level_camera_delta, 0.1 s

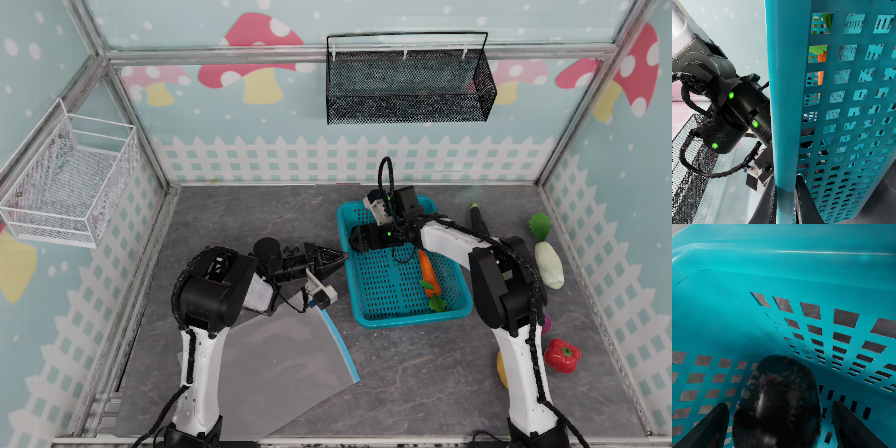R 69 844 626, -60 71 37, 78 42 47, 74. L 15 785 527, 97 0 24, 0 100 -1, 12. Camera 887, 0 78 63, 100 0 0

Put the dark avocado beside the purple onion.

R497507497499501498489 L500500500500500500490
